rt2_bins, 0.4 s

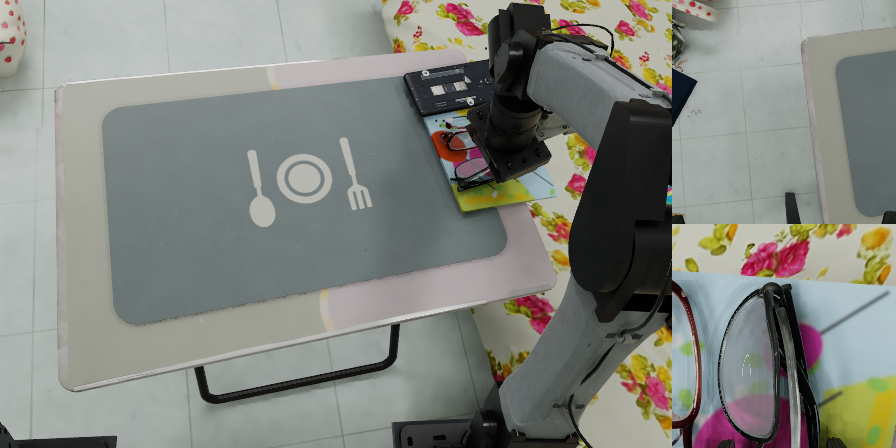R 368 -328 25, 6 -25 -96, -94 -33 3, 43. L 277 307 305, 48 -1 -88, 3 -100 3, 92. Camera -9 0 714, 38 -13 -92, -5 -99 12

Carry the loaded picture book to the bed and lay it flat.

0 121 100 167 173 109 100 140 128 128 128 128 128 128 0
